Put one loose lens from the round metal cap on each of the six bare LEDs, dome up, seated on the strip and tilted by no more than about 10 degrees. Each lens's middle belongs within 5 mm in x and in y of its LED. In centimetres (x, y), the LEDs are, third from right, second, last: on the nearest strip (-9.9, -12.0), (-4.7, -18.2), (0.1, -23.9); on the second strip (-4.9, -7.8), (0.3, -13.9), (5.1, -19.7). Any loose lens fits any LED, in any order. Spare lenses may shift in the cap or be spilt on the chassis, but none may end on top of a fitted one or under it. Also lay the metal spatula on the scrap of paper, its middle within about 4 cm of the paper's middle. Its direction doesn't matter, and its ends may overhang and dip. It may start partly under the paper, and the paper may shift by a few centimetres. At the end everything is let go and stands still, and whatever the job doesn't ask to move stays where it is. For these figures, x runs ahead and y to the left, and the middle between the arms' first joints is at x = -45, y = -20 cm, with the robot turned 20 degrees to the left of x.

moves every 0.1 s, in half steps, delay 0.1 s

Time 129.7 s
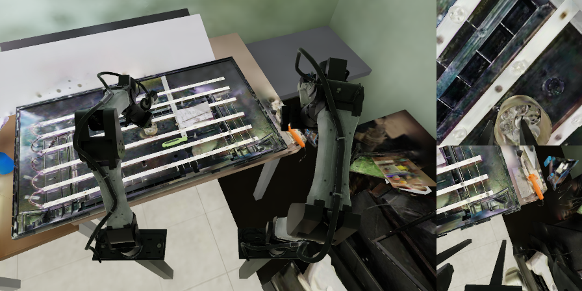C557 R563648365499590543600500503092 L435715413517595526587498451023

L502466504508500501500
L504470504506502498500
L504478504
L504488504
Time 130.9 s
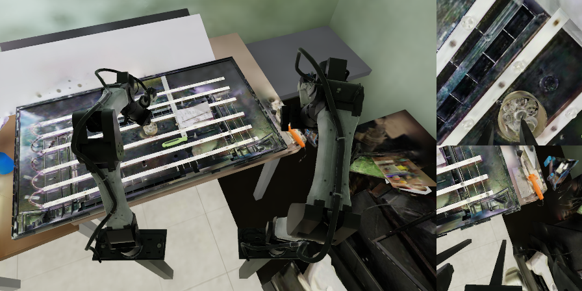C557 R563648365499590543600500503092 L435711413517594528587499450023

hold
L504500498496490502500
L510502497490480503500
L514502497486470505500
L516508497481464507500
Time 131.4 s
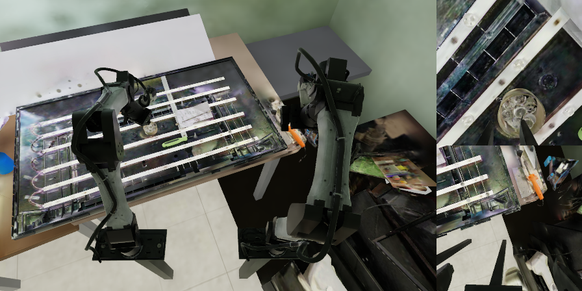C557 R563648365499590543600500503092 L435709413515595527590498455023

L512516497486472505500
L510528497483472507500
L509538491477470506500
L508540495481476507500
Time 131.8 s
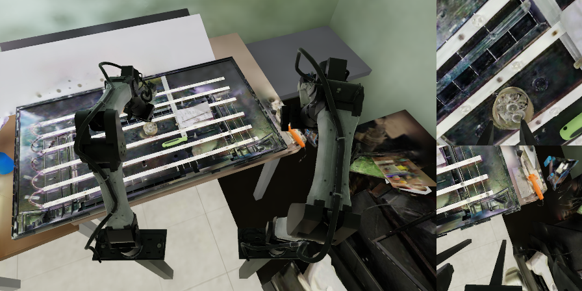C557 R563648365499590543600500503092 L437705412511597524594498467023

L504542496486484505500
L500542494488490505500
L498540494490492505500
L500542494490494503500
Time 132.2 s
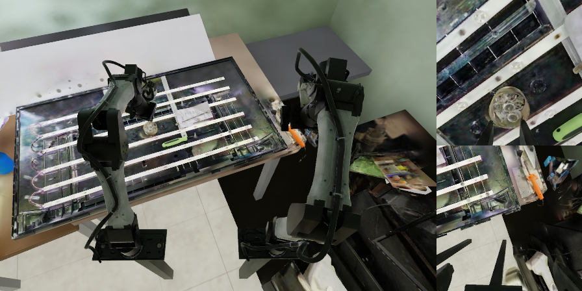C557 R563648365499590543600500503092 L438705413509597523596498472023

L500542494490496503500
L502536494490496503500
L502522496494498502500
L502508498
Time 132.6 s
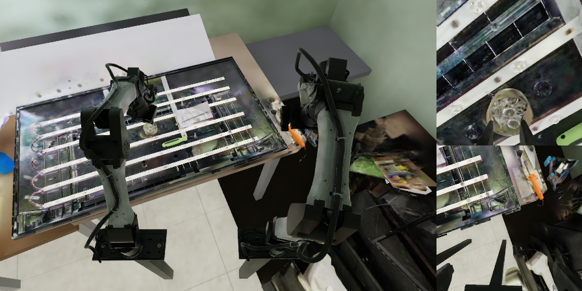C557 R563648365499590543600500503092 L438711412507598518597498474023

hold
hold
L500506498498498500500
L500512496496494500500
L500518496494492500500
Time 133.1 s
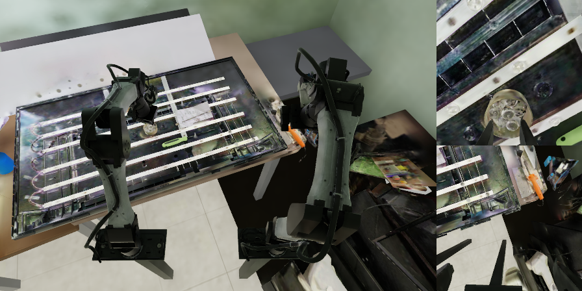C557 R563648365499590543600500503092 L438711412507598518597498475023

L500524496492492497500
L500522496494494500500
L500518496494496500500
L500512496
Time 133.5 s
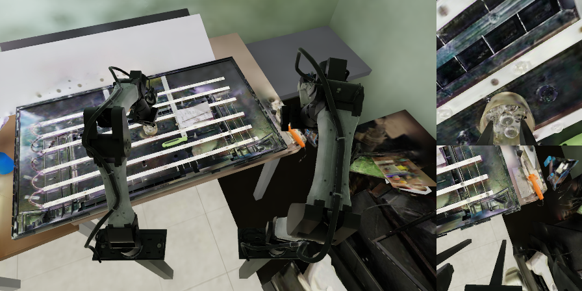C557 R563648365499590543600500503092 L438714411507599515598496479023

L500514498
L500510498
L500508498
L500508498
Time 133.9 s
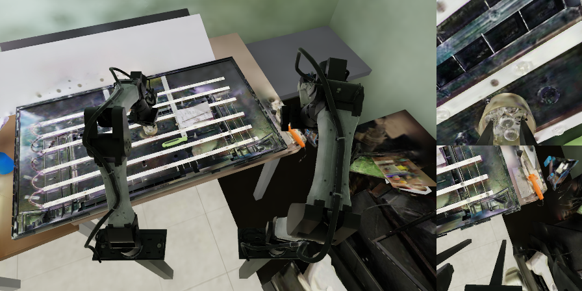C557 R563648365499590543600500503092 L438715411507599514598496479023

L500508498
L500506498
L500506498
L500506498
L500504498
hold
L500504496
